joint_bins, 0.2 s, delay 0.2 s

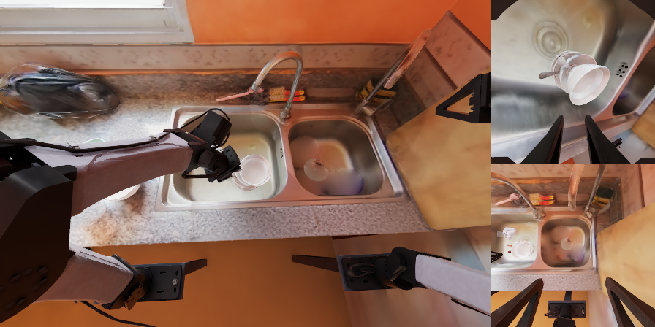R joints -14 75 99 -84 -6 -11, 273 -353 515, 50 0 -87, 0 -100 0, 92. L joints -32 103 57 -23 17 -59, 295 73 220, 14 -42 -90, 36 -82 44, 33. Camera 62 56 748, 44 -4 -90, -4 -100 2

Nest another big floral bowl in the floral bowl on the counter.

128 128 128 128 128 128 255 128 129 127 131 128 128 95
